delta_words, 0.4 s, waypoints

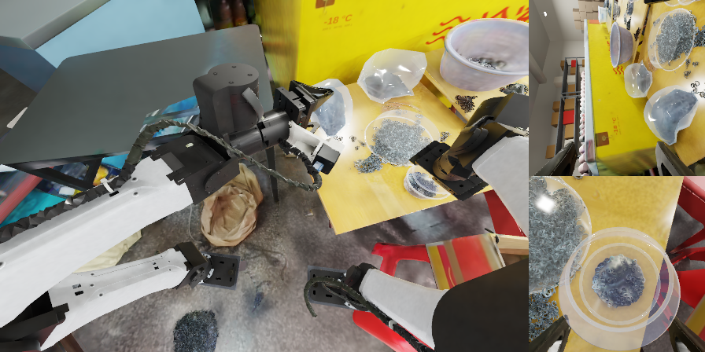R 399 436 200, 46 86 24, 50 -3 -86, 87. L 78 247 257, 83 21 51, -18 98 -12, 69. Camera 548, -10 89 45, 99 11 0

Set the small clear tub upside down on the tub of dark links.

R right 4 down 10 near 1 tipnear 5 ccw 1 tipleft 11 close 2 L right 0 open 1
